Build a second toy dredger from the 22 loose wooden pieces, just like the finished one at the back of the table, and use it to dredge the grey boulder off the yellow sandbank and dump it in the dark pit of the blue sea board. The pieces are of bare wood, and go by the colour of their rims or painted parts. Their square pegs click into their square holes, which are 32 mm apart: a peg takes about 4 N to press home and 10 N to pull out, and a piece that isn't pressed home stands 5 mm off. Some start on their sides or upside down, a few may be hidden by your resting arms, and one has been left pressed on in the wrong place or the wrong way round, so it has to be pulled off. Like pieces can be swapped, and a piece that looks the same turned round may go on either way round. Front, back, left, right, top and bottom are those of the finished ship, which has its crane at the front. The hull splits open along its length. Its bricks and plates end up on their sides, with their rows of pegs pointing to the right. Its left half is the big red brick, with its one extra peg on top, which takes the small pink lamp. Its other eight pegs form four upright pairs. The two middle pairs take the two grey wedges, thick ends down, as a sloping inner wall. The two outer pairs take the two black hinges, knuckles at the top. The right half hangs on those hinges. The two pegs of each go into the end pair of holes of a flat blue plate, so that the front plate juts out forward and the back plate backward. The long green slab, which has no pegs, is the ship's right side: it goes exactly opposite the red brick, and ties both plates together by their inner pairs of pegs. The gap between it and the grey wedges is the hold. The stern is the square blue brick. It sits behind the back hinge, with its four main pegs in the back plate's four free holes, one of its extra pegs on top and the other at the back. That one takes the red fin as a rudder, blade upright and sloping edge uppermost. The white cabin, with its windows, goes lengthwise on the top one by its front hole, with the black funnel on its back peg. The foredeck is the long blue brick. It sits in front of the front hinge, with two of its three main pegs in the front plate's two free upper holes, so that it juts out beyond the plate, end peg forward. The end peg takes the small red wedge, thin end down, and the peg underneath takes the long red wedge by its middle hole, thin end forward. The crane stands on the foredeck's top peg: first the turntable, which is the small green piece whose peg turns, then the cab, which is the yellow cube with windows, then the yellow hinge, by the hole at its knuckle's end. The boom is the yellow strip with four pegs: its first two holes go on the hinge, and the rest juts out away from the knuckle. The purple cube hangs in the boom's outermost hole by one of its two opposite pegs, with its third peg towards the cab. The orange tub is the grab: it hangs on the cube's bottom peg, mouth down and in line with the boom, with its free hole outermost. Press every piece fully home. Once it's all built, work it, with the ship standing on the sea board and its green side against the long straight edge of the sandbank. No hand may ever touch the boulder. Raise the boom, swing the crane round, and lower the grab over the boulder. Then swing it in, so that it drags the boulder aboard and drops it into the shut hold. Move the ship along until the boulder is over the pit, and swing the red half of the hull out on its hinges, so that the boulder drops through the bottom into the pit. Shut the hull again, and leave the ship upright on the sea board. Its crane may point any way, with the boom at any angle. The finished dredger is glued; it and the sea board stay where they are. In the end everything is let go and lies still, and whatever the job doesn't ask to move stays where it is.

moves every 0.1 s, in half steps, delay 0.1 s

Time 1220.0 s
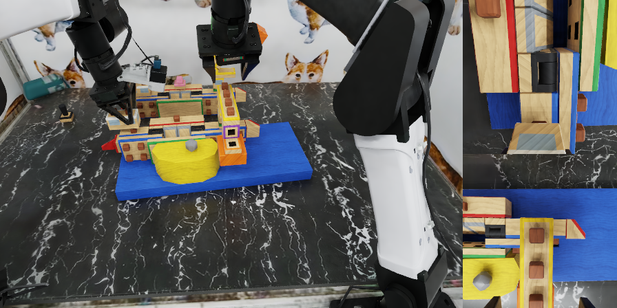C541 R498569383495594535599499514051 L446595387521598501509499400031

L497508497
L497508497
L497508497
L497508497
L497508497
L497508494
L496508496
L497508494
L496508496
L496508496
L496508496
L497508494
L497508494
L497506497
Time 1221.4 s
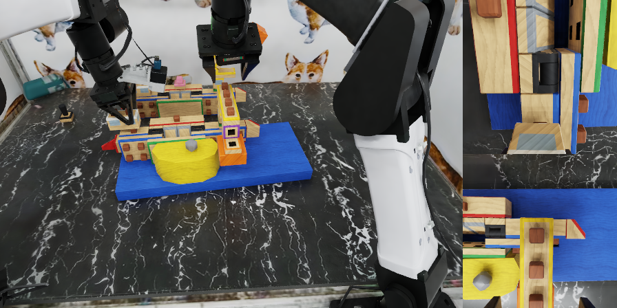C541 R498569383495594535599499514051 L446595387521598501510499401031

L499504499
L499504499
L499504499
L499504499
L499504499
L497504497
L497502497
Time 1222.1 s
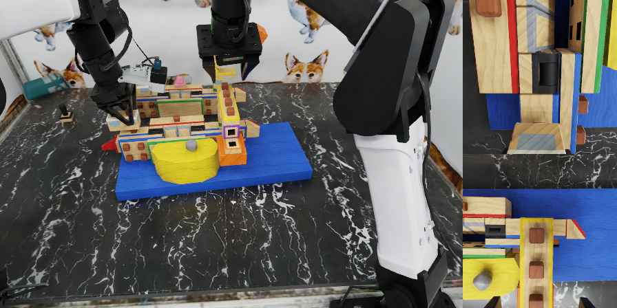C541 R498569383495594535599499514051 L446595387521598501511499401031

hold
hold
hold
hold
L497500500
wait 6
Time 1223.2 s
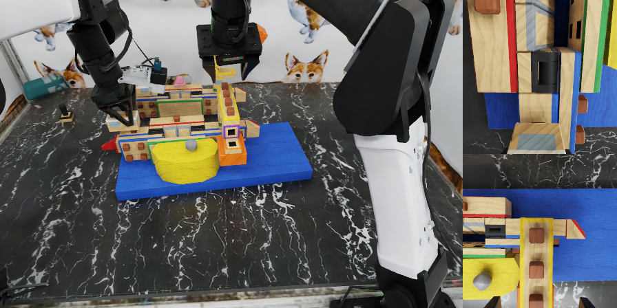C541 R498569383495594535599499514051 L445596387520598501511499401031

L500504500
L501506499
L501508499
L500508500
L500504503
hold
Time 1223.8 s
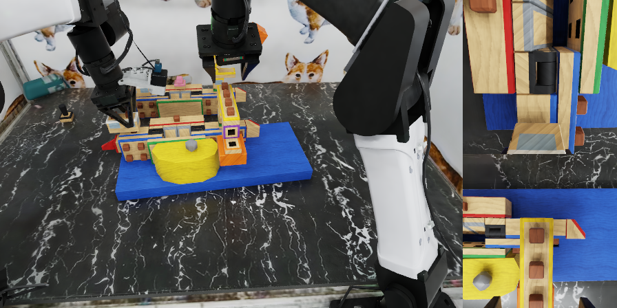C541 R498569383495594535599499514051 L446596386520598501511499401031

L500506500
L500508500
L500510500
L500512500
L500508500
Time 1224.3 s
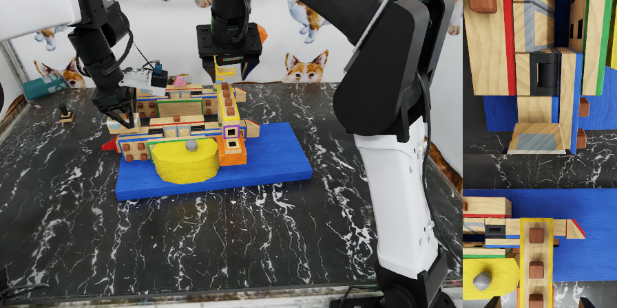C541 R498569383495594535599499514051 L446597387520598502511499401031

L500506500
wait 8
L496516496494500503490
L493526493492500503490
L491534489489500506490
L490540487487500507490
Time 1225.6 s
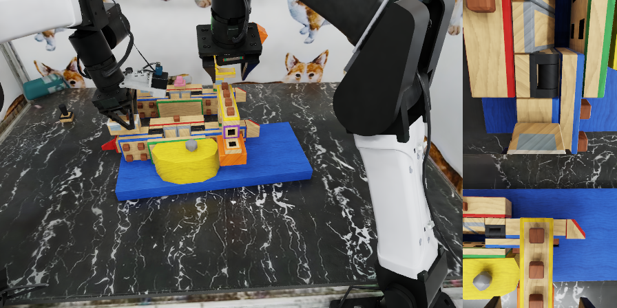C541 R498569383495594535599499514051 L446598387520598502511499401031

L490536487487500507490
L487538485485500507490
L486542483483500509490
L484544482483500509490
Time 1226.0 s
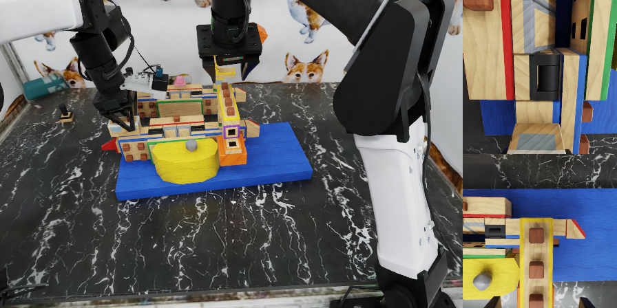C541 R498569383495594535599499514051 L446599387520598502512499401031

L484548479482500510490
L484554476479500510490
L483556475478500512490
L483554475478500512490
L483554475478500512490
L483554475478500512490
L483554475478500512490
L484554476478500512490
L483554475478500512490
L483554475478500512490
L483554475478500512490
L483554475479500510490
L483554475478500512490
L487546479480500509490
L488536483485500507490
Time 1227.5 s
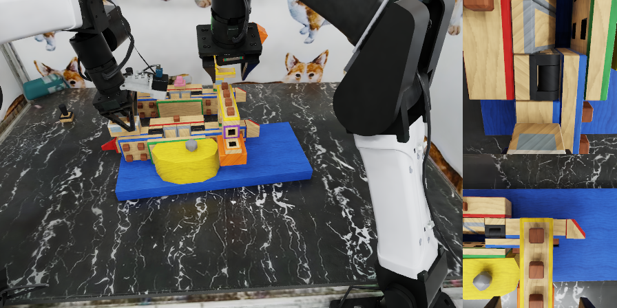C541 R498569383495594535599499514051 L446599387520598502512499401031

L491528489489500506490
L494518492493500504490
L496510496496500501490
L497500500499500501490
L497500500499500501521
L497502500499500501521
L497502500499500501519
hold
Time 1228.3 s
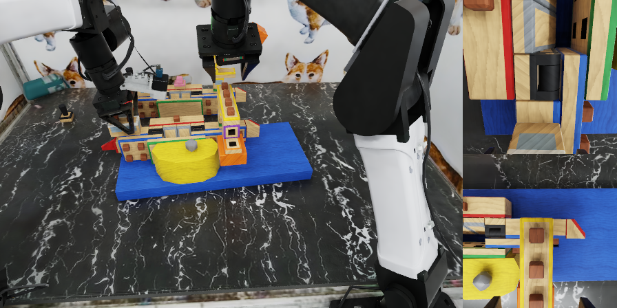C541 R498569383495594535599499514051 L445599386519598502512500401051

hold
hold
hold
hold
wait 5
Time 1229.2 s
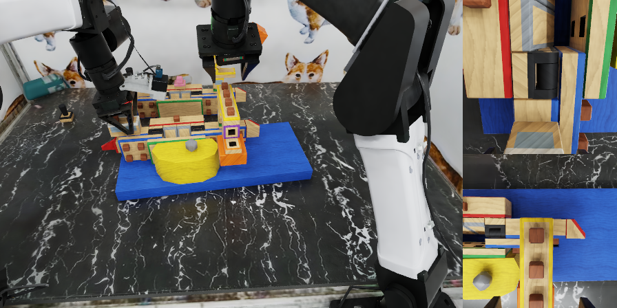C541 R498569383495594535599499514051 L445599386519598501512499401051

hold
hold
hold
hold
